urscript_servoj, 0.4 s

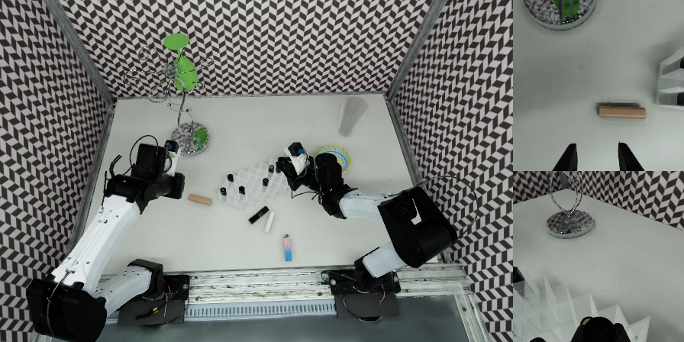R joints 26 86 28 39 -18 -6, 341 -81 127, 68 66 -31, 70 -71 0, 19. L joints -15 60 50 -47 0 -1, 266 234 162, 53 -14 -84, -25 -97 0, 30. Camera -155 16 933, 50 -2 -86, -3 -100 0
servoj([0.4489, 1.5038, 0.4870, 0.6844, -0.3184, -0.1071]) # right
rq_move(203) # right
servoj([-0.2704, 1.0445, 0.8764, -0.8130, -0.0087, -0.0168]) # left
rq_move(172) # left

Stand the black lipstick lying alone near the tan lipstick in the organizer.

servoj([0.4500, 1.5647, 0.4924, 0.7246, -0.3264, -0.1399]) # right
rq_move(235) # right
rq_move(173) # left
